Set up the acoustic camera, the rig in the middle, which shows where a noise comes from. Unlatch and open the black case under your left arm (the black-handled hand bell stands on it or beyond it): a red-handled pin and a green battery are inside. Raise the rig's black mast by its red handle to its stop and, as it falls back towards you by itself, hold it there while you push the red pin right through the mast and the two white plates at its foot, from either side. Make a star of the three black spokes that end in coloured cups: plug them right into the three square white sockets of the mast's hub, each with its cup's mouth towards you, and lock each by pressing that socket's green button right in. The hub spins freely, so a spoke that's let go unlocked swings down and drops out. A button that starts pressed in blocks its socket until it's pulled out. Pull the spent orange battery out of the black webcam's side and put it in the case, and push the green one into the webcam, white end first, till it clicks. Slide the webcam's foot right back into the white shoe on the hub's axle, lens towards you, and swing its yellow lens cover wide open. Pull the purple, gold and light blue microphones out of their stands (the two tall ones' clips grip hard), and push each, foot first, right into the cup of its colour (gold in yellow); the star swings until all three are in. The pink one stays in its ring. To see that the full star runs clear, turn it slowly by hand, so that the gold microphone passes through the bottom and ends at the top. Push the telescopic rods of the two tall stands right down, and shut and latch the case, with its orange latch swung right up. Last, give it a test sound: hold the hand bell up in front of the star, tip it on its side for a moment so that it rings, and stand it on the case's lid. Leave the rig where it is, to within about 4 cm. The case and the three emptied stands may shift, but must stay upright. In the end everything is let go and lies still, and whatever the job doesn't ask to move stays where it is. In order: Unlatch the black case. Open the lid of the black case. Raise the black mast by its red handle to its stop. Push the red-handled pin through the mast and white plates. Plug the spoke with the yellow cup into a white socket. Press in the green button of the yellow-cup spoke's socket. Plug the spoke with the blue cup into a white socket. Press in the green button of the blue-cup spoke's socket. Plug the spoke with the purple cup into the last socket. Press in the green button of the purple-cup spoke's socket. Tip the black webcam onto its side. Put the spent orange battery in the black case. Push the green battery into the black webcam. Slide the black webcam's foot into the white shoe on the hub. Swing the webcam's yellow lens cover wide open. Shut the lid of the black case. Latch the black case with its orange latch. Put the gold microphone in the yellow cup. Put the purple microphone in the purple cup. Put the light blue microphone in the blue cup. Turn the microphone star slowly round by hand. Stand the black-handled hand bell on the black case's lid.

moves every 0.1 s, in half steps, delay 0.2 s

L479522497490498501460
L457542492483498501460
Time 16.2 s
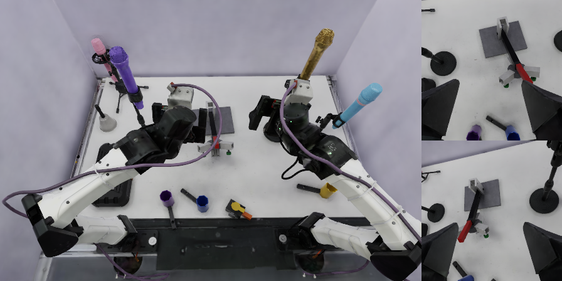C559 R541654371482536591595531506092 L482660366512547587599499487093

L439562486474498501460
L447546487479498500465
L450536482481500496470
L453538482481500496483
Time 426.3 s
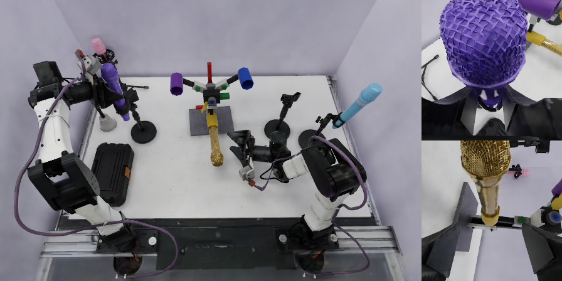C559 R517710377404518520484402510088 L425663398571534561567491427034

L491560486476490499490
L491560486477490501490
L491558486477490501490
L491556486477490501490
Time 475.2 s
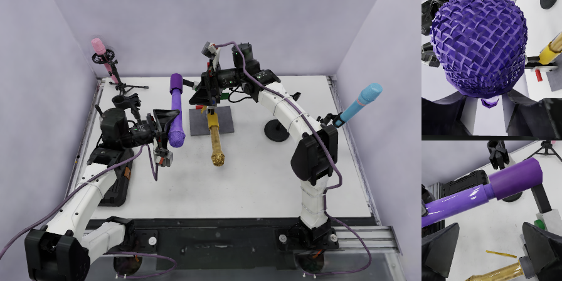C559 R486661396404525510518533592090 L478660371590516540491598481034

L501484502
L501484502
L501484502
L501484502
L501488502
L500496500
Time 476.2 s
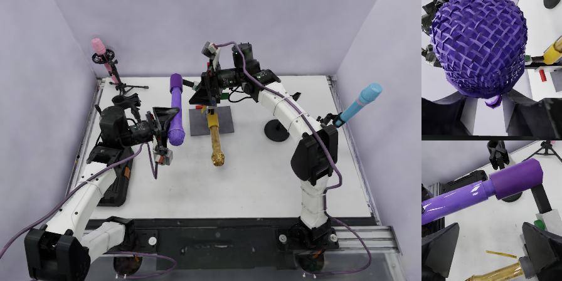C559 R486661396404525510518533592090 L478658371591515539491598483034

L496508514
L496506514
L498500510
L500492503
L502492499
L500492506
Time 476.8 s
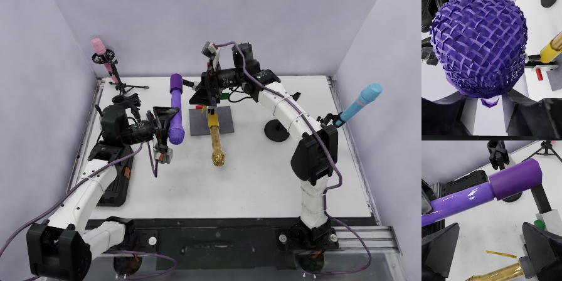C559 R486661396404525510518533592090 L477660373590516540491598480034

L499494511
L499494514
L497498518
L497496518
L498498520
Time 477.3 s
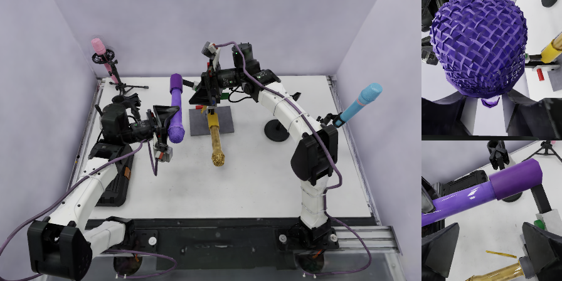C559 R486661396404525510518533592090 L477660374591516539492598480034

L497500518
L498504513
L498506510
L495508510
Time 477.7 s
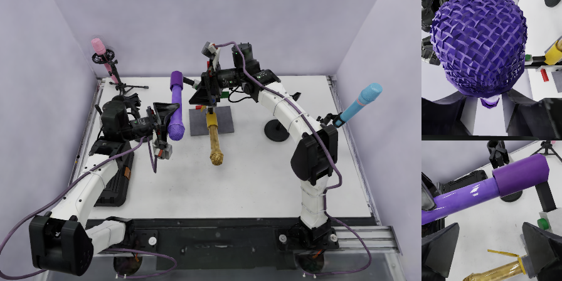C559 R486661396404525510518533592090 L477658376591514538492598482034

L495508510
L495508510
L495508510
L495510510
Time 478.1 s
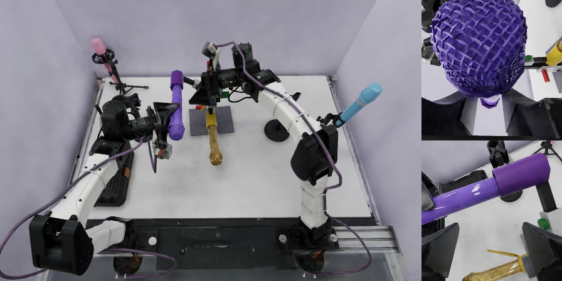C559 R486661396404525510518533592090 L478658376592514538492598483034

L496510508
L495508507
L495508507
L495508507
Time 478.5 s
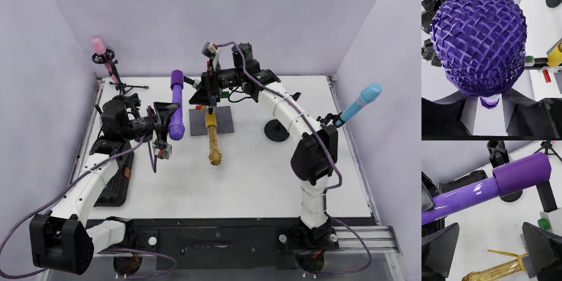C559 R486661396404525510518533592090 L478658376592514537492598484034

L497508505
L497508505
L497508505
L497508505
L497508505
L497508505
L497508505
L497504500
L498502494498498501490
L499500490
L500498484
L502496480500500500490
L502492475
L503490476
L503490476
L506490476
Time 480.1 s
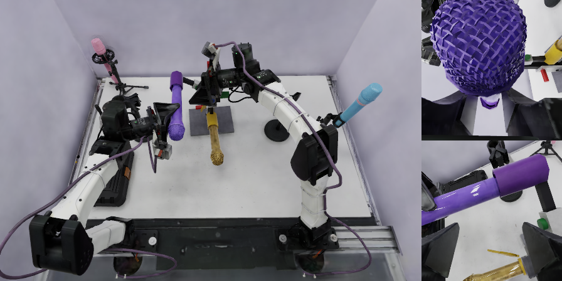C559 R486661396404525510518533592090 L477659376591515538491598482034

L509490474503506497490
L511488473503508497490
L510486471503508497490
L509486474503508497490
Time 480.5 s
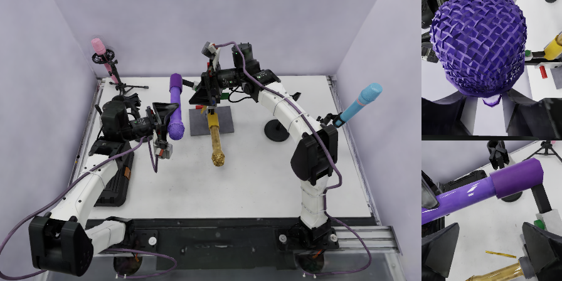C559 R486661396404525510518533592090 L477659376590516541491598481034

L508486478503508497490
L508490485503506497490
L508498491500506497490
L508502494
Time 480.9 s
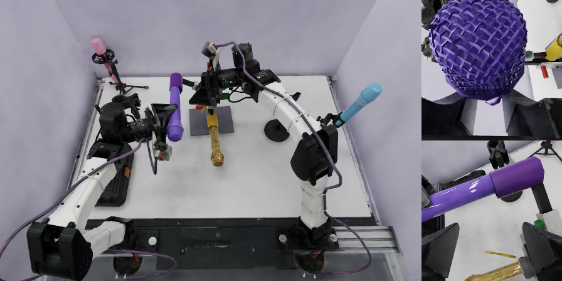C559 R486661396404525510518533592090 L476657374590515541491598483034

L506500495
L506498495
L505498496
hold
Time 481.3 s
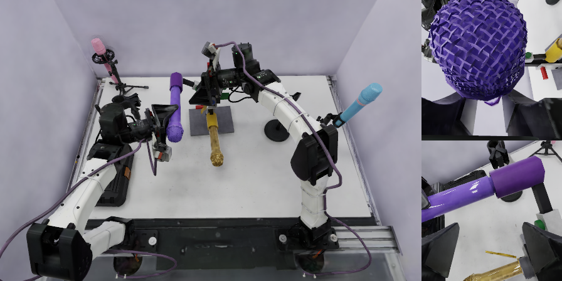C559 R486661396404525510518533592090 L477658374591514540492598483034

hold
hold
hold
hold
